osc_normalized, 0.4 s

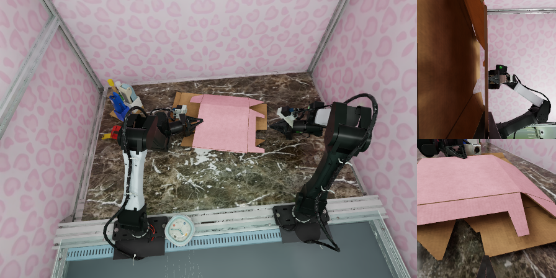R 372 -271 51, 37 84 -41, 92 -40 1, 0. L 432 47 55, 22 -98 0, 0 0 100, 3. Camera -164 39 869, 52 -2 -85, -8 -100 -3

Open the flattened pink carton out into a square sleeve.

[-0.025, 0.000, 0.030, -0.001, -0.013, 0.012, 1.00, -0.054, 0.051, 0.158, -0.013, -0.056, -0.022, 1.00]
